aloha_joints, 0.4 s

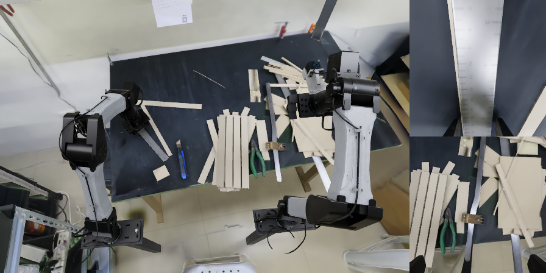R joints -12 75 97 -84 -6 -12, 269 -345 310, 47 0 -88, 2 -100 1, 95. L joints -10 123 90 -54 4 -47, 406 220 15, 3 -8 -100, 59 -80 8, 34. Camera -128 -24 912, 47 -2 -88, -7 -100 -1
[-0.179, 2.152, 1.564, -0.936, 0.075, -0.817, 0.36, -0.216, 1.313, 1.690, -1.467, -0.102, -0.214, 1.00]

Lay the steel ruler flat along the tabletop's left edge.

[-0.176, 2.141, 1.547, -0.933, 0.070, -0.814, 0.22, -0.216, 1.313, 1.690, -1.467, -0.102, -0.214, 1.00]
